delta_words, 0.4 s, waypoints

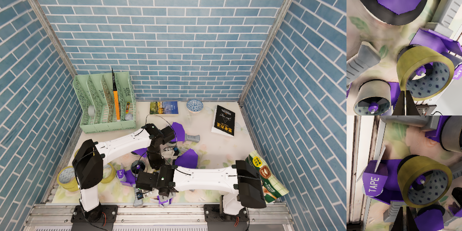R -32 762 212, -6 97 24, -34 -25 91, 5. L -70 772 303, 5 97 -22, 36 -23 -90, 3. Camera 880, 1 77 64, 100 -1 0

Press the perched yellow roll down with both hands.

R left 6 up 1 away 3 tipleft 1 close 1 L right 2 up 8 near 1 tipnear 2 cw 1 tipright 1 close 1
